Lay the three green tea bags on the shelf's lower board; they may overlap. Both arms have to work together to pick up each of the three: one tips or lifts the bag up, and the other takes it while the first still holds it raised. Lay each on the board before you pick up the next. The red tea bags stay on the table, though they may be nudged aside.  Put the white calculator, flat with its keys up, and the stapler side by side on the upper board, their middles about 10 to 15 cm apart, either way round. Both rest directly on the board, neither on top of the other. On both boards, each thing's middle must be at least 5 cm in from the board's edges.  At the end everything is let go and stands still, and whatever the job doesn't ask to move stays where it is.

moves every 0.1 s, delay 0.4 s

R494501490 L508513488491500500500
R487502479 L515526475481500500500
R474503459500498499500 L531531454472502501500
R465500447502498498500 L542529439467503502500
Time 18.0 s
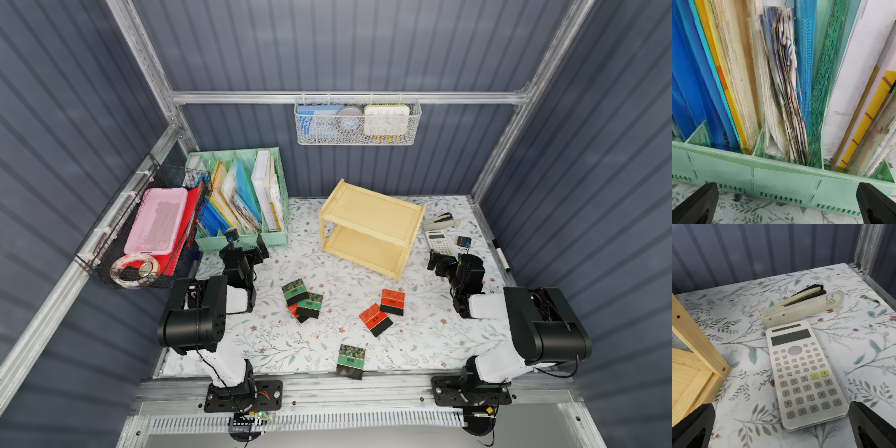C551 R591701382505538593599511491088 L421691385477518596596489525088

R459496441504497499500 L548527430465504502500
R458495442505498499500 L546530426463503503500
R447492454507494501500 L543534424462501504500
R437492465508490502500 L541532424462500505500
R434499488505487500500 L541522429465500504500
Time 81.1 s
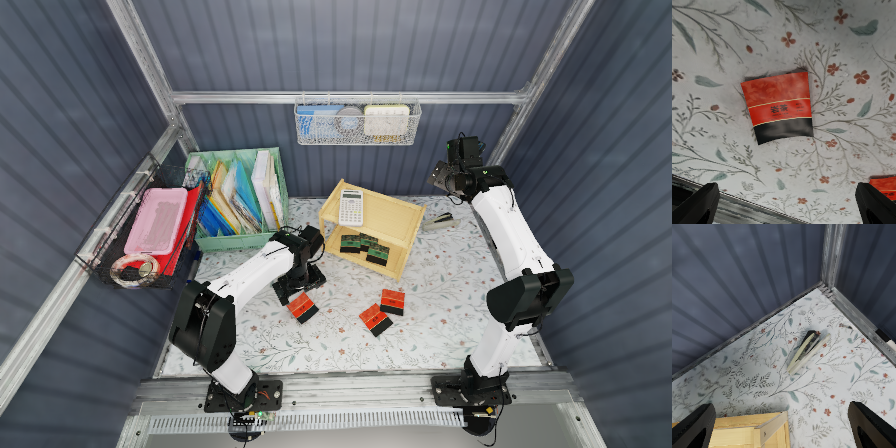C551 R588643407527565571585517451088 L473698338500600499584500555087

R496597534495508506500
R490602532495508505500
R485602528494507504500
R483602525493507503500
R489584516493506502500
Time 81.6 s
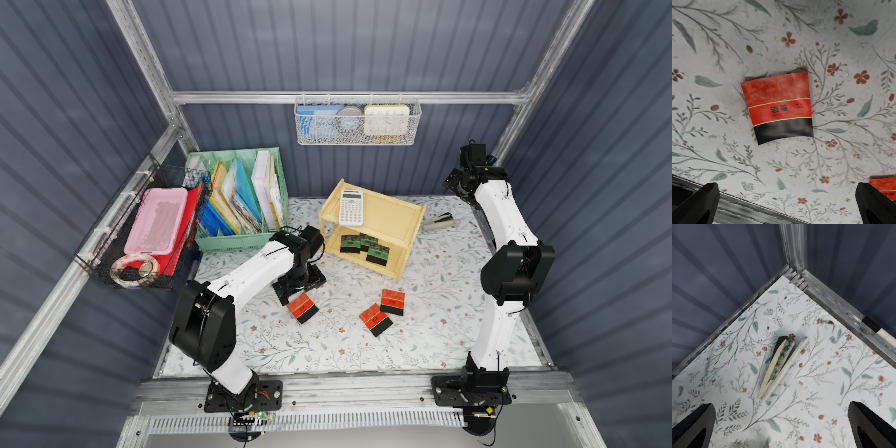C551 R604668418533576557575516436088 L473698338500600499584500555087

R495566508494505500500
R501546503495504499500
R503536501496503499500
R503534499495503498500
R503535497494502498500
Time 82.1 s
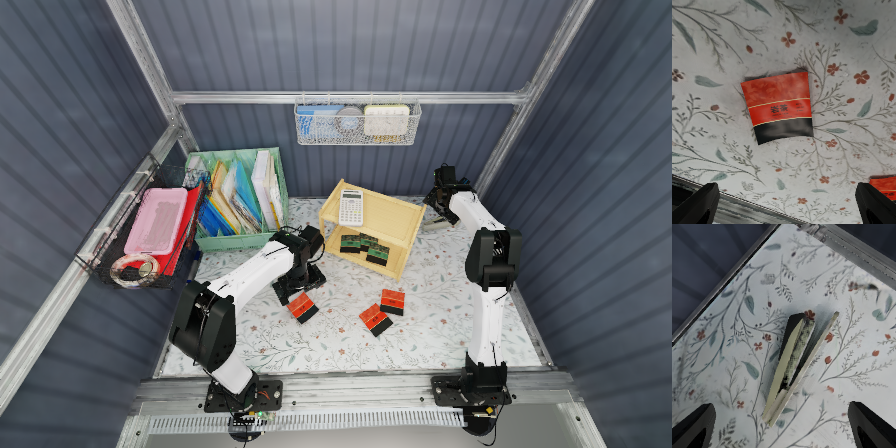C551 R597698427531581550571516431088 L473698338500600499584500555087

R503534496494502498500
R503533496494502498500
R503533495494502498500
R503533495493502498500
R502531494493502498500
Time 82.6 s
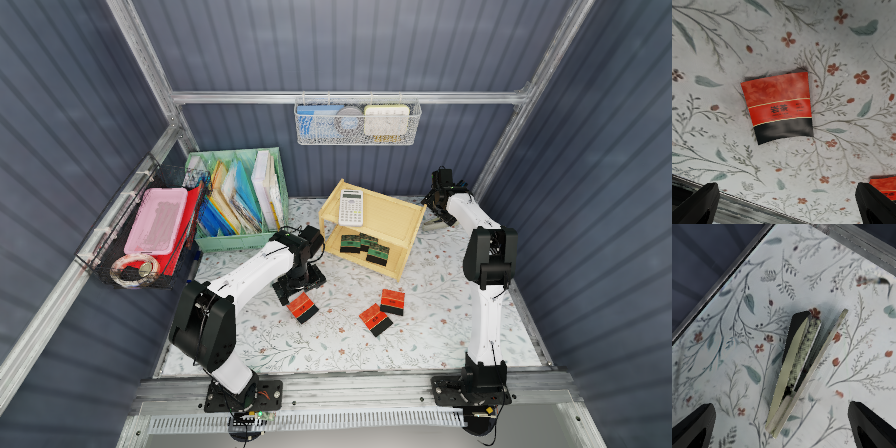C551 R597700429531580551569517430088 L473698338500600499584500555087

R501523494495501499500
R501510495
hold
R500493503
R500493503
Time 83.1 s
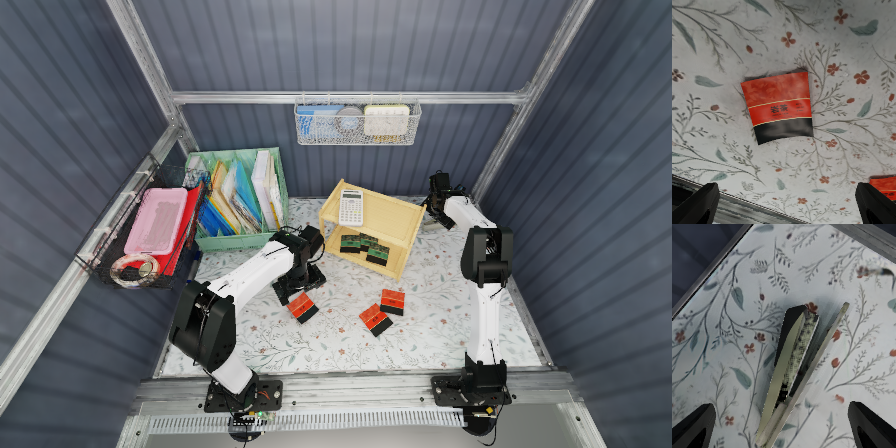C551 R597707428533582547569514429088 L473698338500600499584500555087

R500493502
R500493502
R500494502
R500494502
R500494502
R500494502
R500494502
R504499508501499500500
R508504513500497500500
R512511519500497500500
R514525519498497500500
R512542510495497500500
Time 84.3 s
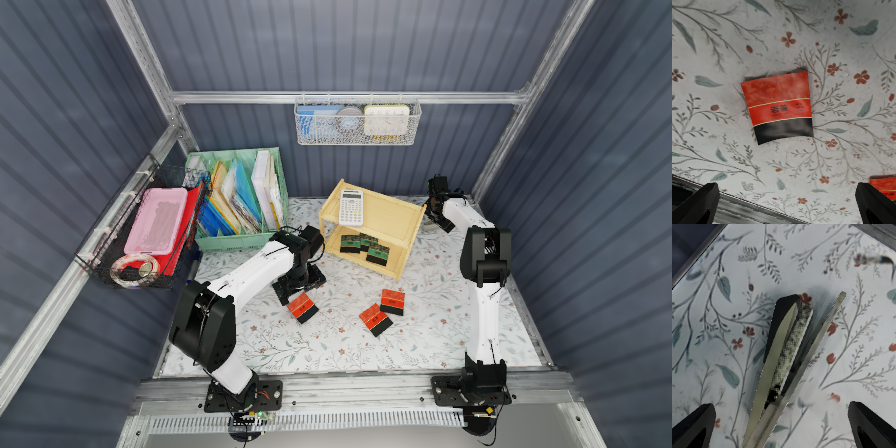C551 R598709428533583545568512428088 L473698338500600499584500555087

R507549503495498500500
R502549499495497501500
R500549498496497501500
R500550495494497501500
R499551492493497501500
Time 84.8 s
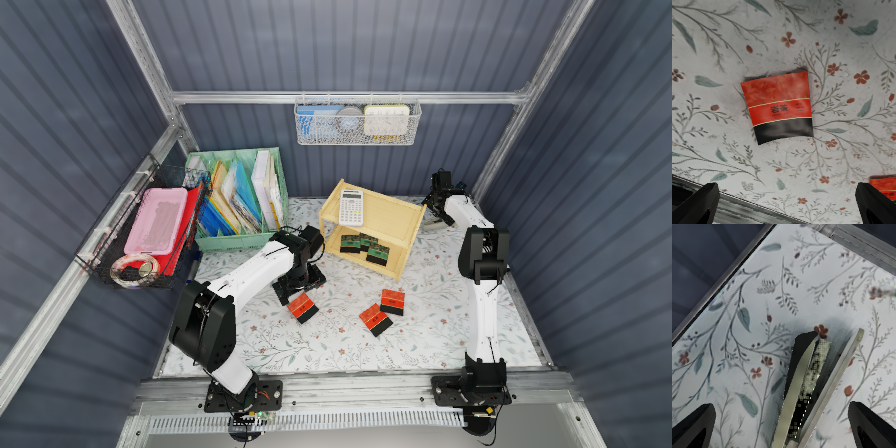C551 R601708435534579550569516429088 L473698338500600499584500555087

R499542492493497501500
R499534493494498501500
R500528494495498501500
R499527494495498501500
R499528493494498501491
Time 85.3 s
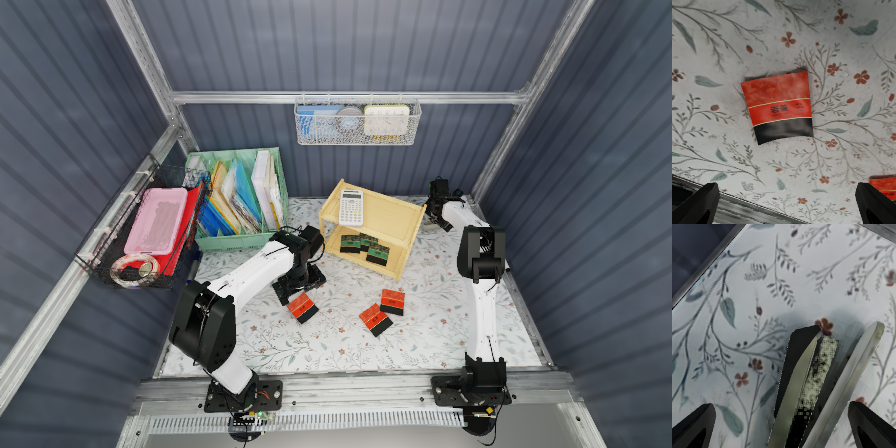C551 R601717435533580550569516429088 L473698338500600499584500555087

R499529492493498501491
R500526492494498500482
R500520493495498500482
R501510496497499500482
R498509497498499502482
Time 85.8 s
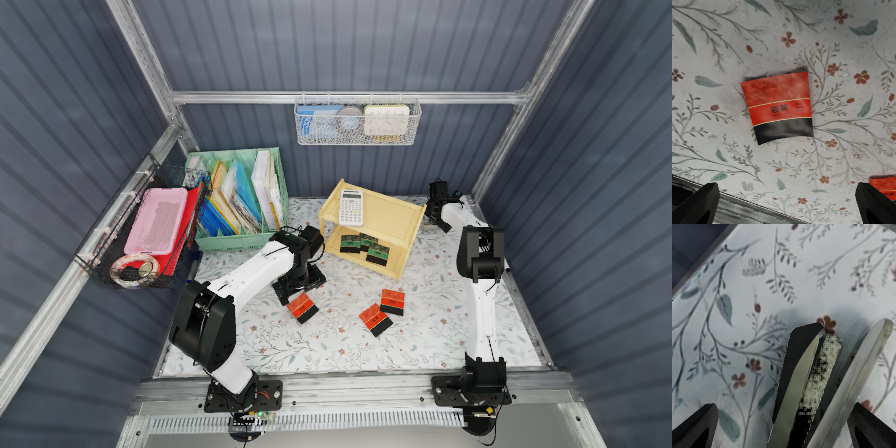C551 R601719436533580550569516429082 L473698338500600499584500555087

R497509498498499503482
R496508497498499502482
R498508496498499501482
R498508495497500501482
R499508494497500501482
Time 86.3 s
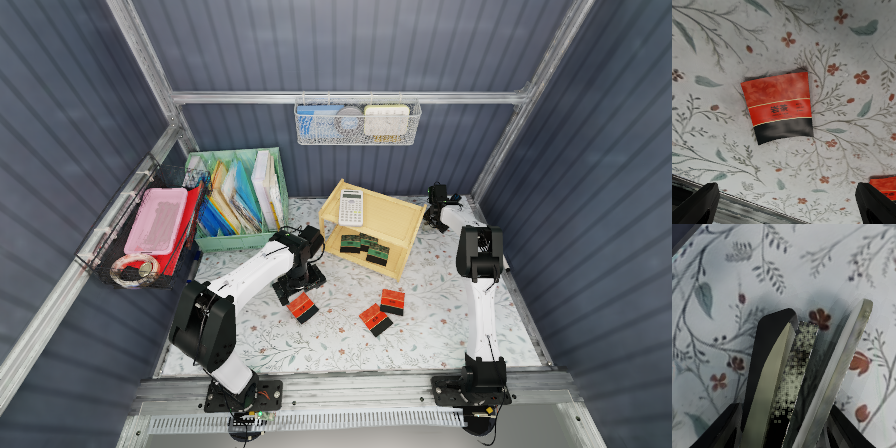C551 R602723434534581548570513430048 L473698338500600499584500555087

R499508494496500501491
R499509493496500501482
R499509492495500501483
R499509492495500501491
R498509492495500501485
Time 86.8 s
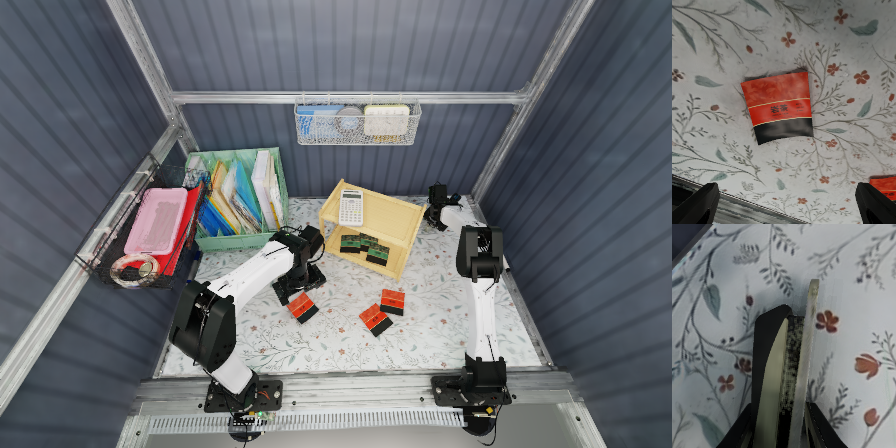C551 R601723436533580550570515430028 L473698338500600499584500555087

R499509492495500501491
R499509492495500501491
R498497488494500501491
R498483485493500501490
R498468484494500501490
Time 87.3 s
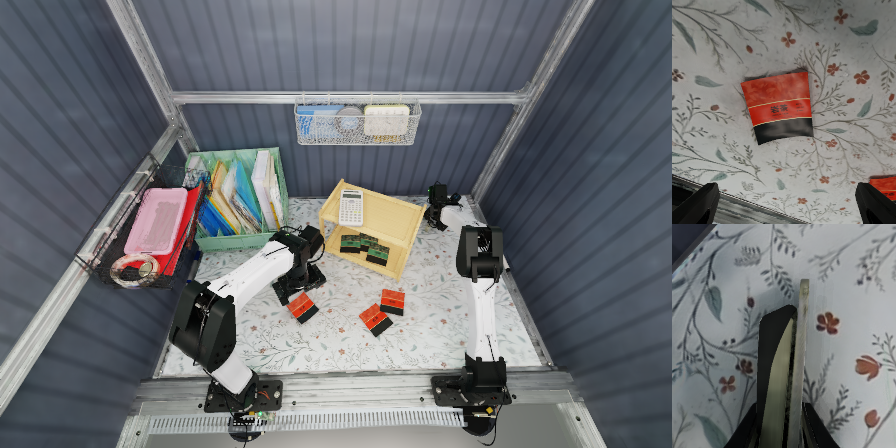C551 R602722436533580550570515430023 L473698338500600499584500555087

R498454484495500501490
R499447489499500500490
R500440497504501500490
R501441504508501499490
R502442510511501498490
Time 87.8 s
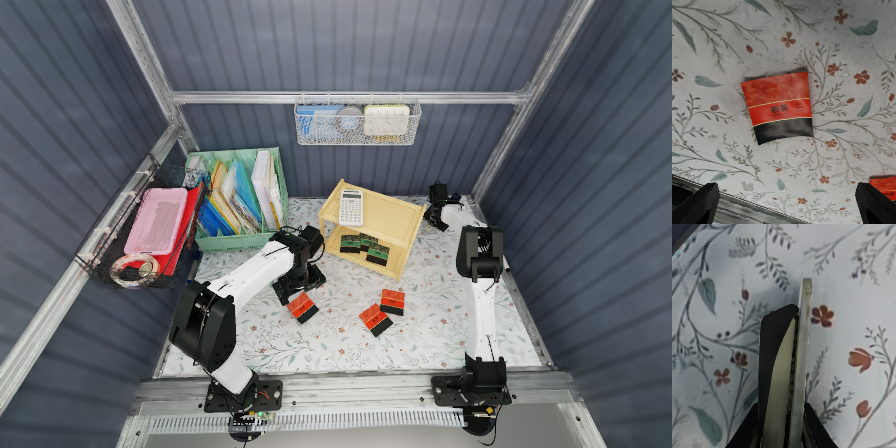C551 R601722433532583546571511430022 L473698338500600499584500555087

R503442513513502498490
R503442515514502498490
R504443515514502498490
R504443515514502498490
R504444516514502498490
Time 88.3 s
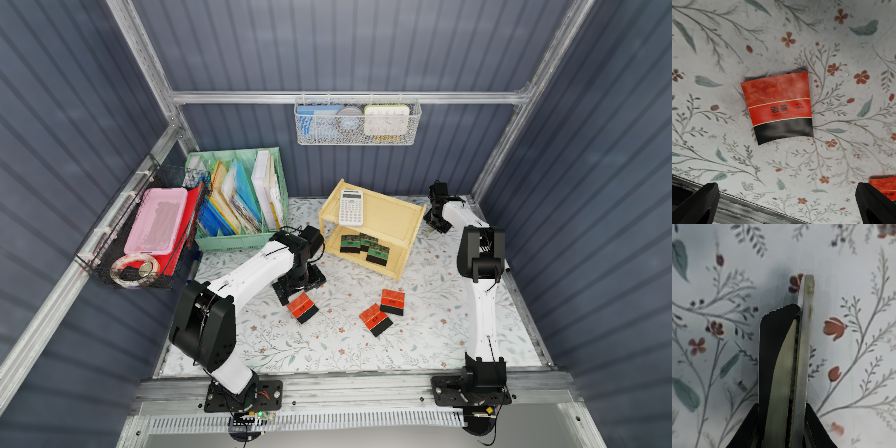C551 R600722427530588537571505430021 L473698338500600499584500555087

R504447518515502498490
R504455517513502498490
R504471512509502498490
R504489508505501498490
R503504502
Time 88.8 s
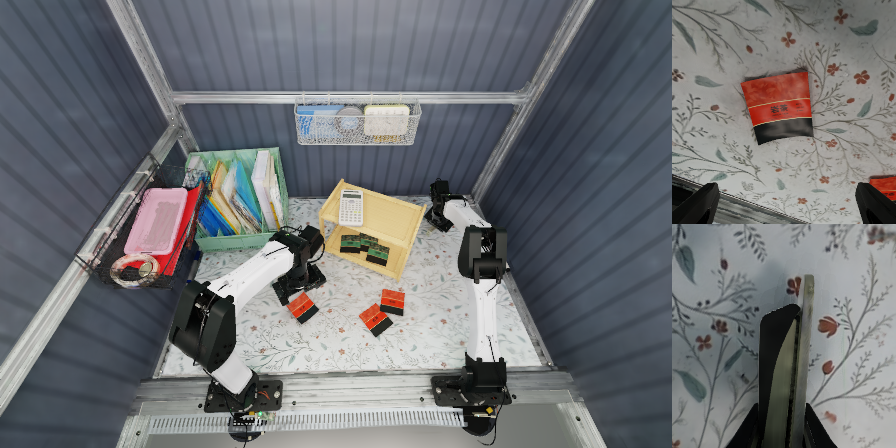C551 R600717427530587538571506430021 L473698338500600499584500555087

R501509499
R501510498
R500510498
R500510497
R500509498
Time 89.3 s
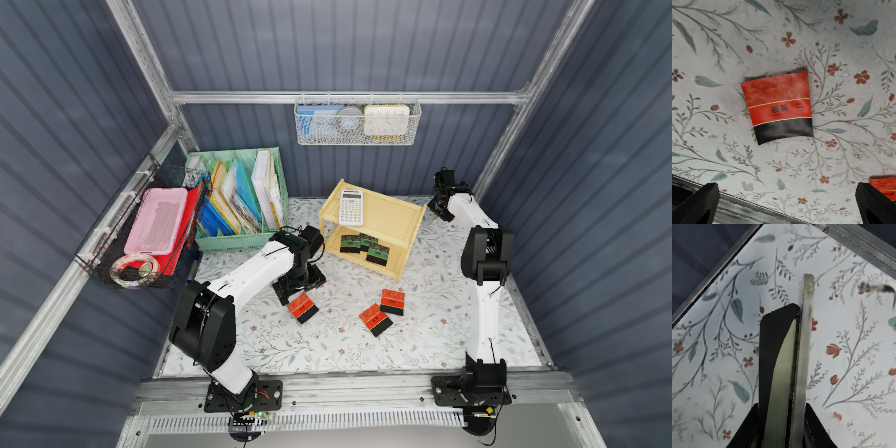C551 R601705432531582548570514430021 L473698338500600499584500555087

R500509498
R500506499
R499506499
R500506499
R499496492498496499490
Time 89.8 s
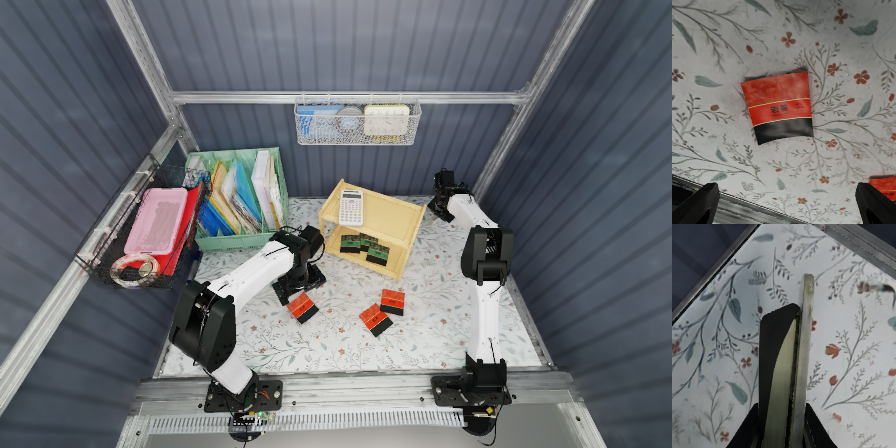C551 R601706432532582547570513430021 L473698338500600499584500555087

R498485485497493499490
R497461473496488499490
R496428466499484500490
R496401462502482501490
R498393459503481501490
R494403455501481501490
R490419450497480501490
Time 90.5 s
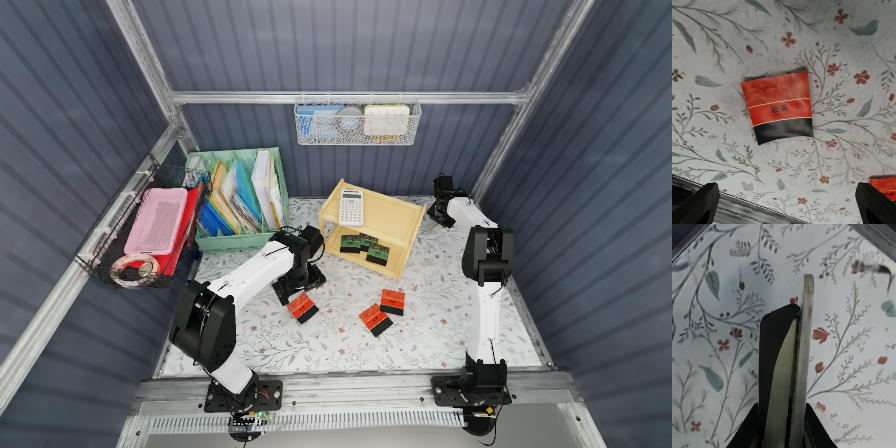C551 R601709425530586542575506434021 L473698338500600499584500555087

R477430450496478501490
R467430451498477501490
R451436453501477501490
R436442456503477501490
R421459462503477501490
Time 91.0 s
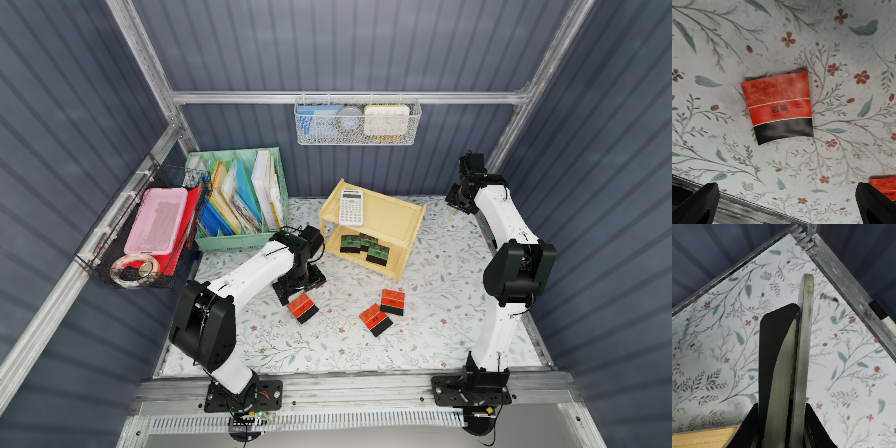C551 R601673412522584550586507449021 L473698338500600499584500555087

R416475467502479502490
R417491470501481502490
R421501471499483501490
R426503474500486501490
R430499479502487502490
